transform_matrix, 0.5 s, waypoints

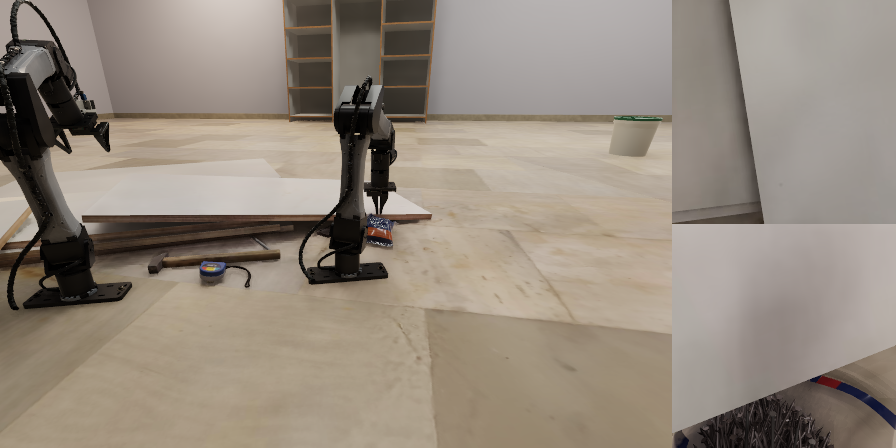R 278 -466 69, 6 -3 -100, -18 -98 2, 9. L 272 354 296, 45 0 -89, 1 -100 1, 93. Camera -738 -174 430, 92 -14 -36, -15 -99 -1
right matrix: 0.982 -0.179 0.060 0.278 -0.177 -0.984 -0.029 -0.466 0.064 0.018 -0.998 0.069; gripper: 0.009
left matrix: 0.894 0.012 0.448 0.272 0.016 -1.000 -0.005 0.354 0.448 0.011 -0.894 0.296; gripper: 0.093

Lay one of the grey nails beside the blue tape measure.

right matrix: 0.977 -0.186 -0.101 0.267 -0.181 -0.982 0.058 -0.461 -0.110 -0.039 -0.993 0.016; gripper: 0.008
left matrix: 0.894 0.012 0.448 0.272 0.016 -1.000 -0.005 0.354 0.448 0.012 -0.894 0.296
